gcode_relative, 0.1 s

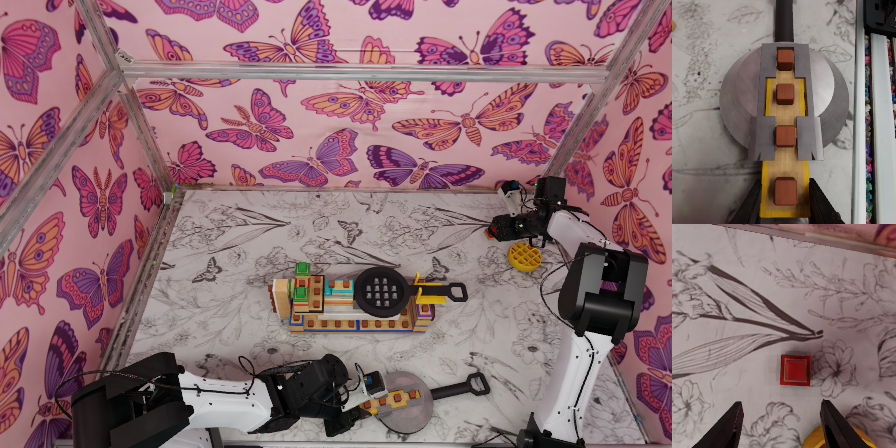R 548 -385 70, 56 16 -82, 25 -97 -3, 56. L 104 4 30, 11 -72 -69, -98 -20 5, 31. Camera -116 71 879, 64 -1 -77, 0 -100 1

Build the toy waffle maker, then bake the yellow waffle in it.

T1 G91 G1 X0.5 Y0.8 Z-0.1 A0.0 B0.2 C0.2 S57.7
T2 G91 G1 X0.0 Y0.0 Z0.0 A0.0 B0.0 C0.0 S16.6
